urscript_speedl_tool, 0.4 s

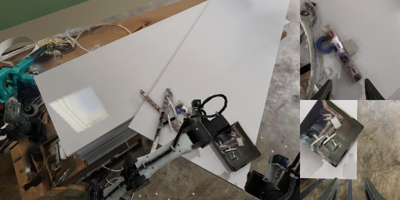R 370 644 59, 24 85 47, 88 1 -47, 42. L 192 703 298, 7 75 65, 100 -7 -2, 51. Camera 970, 0 86 50, 100 0 0

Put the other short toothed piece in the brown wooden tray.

speedl(in_tool([0.000, 0.000, 0.000, 0.00, 0.00, 0.00]), a=5) # right
rq_move(140) # right
speedl(in_tool([-0.025, -0.010, 0.099, 0.13, -0.14, 0.07]), a=5) # left
rq_move(116) # left
